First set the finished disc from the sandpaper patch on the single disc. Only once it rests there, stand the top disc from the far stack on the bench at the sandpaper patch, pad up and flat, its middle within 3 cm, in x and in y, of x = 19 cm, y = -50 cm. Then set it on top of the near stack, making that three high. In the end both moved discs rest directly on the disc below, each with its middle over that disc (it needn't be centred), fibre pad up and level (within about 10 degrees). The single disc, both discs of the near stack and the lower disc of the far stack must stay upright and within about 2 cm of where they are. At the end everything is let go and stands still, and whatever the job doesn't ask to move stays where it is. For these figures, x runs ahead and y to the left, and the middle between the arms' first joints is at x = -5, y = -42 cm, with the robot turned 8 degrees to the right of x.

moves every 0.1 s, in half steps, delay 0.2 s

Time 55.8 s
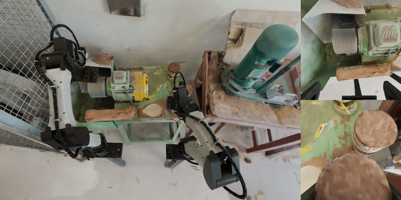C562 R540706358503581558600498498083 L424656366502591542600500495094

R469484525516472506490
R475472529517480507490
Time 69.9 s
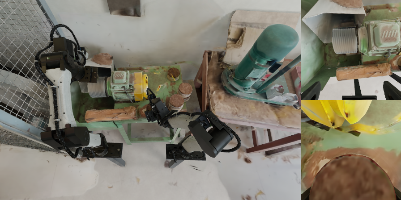C562 R501724356472577557589500545084 L424656366502591542600500495094

R500458500
R507412504500506500490
R510368514500512500490
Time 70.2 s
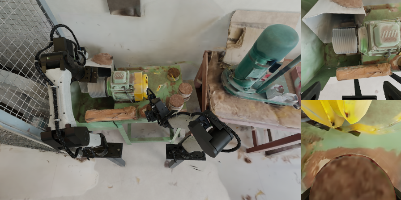C562 R502724356472578556589500545084 L424656366502591542600500495094

R530344535502524501490
R559350542497536498490
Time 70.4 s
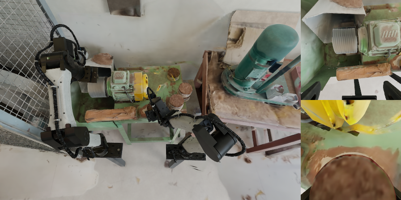C562 R500711358471575559590501543084 L424656366502591542600500495094

R607390545490544493490
R632416548487548491490
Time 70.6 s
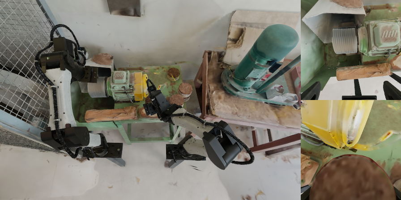C562 R501701362473573562593503538084 L424656366502591542600500495094

R648442545488546492490
R647452543490540493490
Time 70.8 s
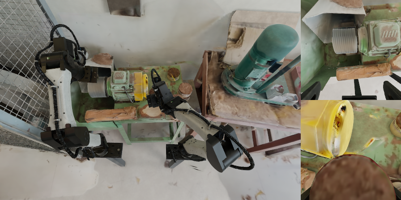C562 R515693370486575565598502519084 L424656366502591542600500495094

R642470543493534496490
R634480545492530497490
